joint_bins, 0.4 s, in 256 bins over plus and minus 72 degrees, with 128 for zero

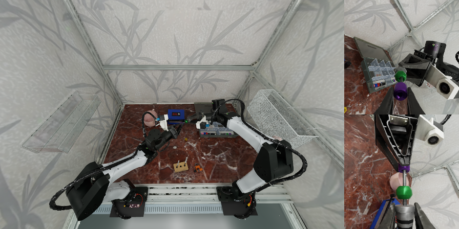R joints 16 97 77 -22 -67 -99, 352 -48 258, 5 96 -26, 52 20 83, 24. L joints -40 77 36 42 8 -50, 313 10 264, 67 -74 2, -48 -41 78, 17. Camera -45 55 798, 63 1 -77, 0 -100 -1

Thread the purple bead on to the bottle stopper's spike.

129 128 128 128 128 128 0 128 128 128 128 128 128 0
